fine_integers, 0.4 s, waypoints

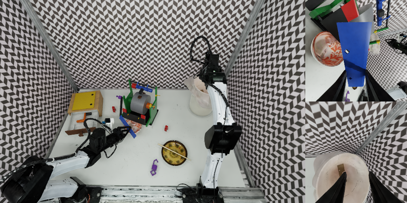R 556 -392 337, 75 -43 -50, -21 -88 43, 50. L 299 84 140, 68 -68 -28, -4 -41 91, 41. Camera -103 -68 887, 63 2 -78, 1 -100 -1
55562,-39212,33723,23627,-3,11757,5013,29921,8350,14004,18719,4319,7609,4142

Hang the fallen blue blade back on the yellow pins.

55540,-39176,33757,23584,35,11732,5126,33348,7489,15218,15772,8824,8561,3862
